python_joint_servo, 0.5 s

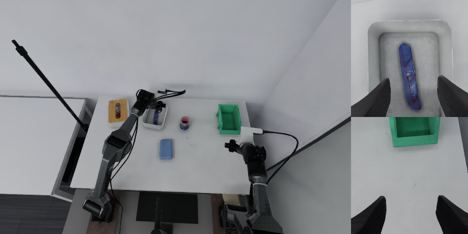R joints -5 64 -52 0 50 -1, 276 -320 207, 53 -6 -85, -10 -100 1, 51. L joints -22 138 -136 2 69 -15, 539 99 112, 39 -8 -92, -14 -99 3, 49. Camera -87 -33 1006, 53 1 -85, 4 -100 2
right.servo_j([-0.085, 1.120, -0.908, 0.007, 0.878, -0.013])
right.gripper.move(0.051)
left.servo_j([-0.376, 2.416, -2.373, 0.043, 1.197, -0.262])
left.gripper.move(0.049)

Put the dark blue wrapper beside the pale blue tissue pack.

right.gripper.move(0.050)
left.servo_j([-0.380, 2.599, -2.505, 0.126, 1.240, -0.390])
left.gripper.move(0.050)
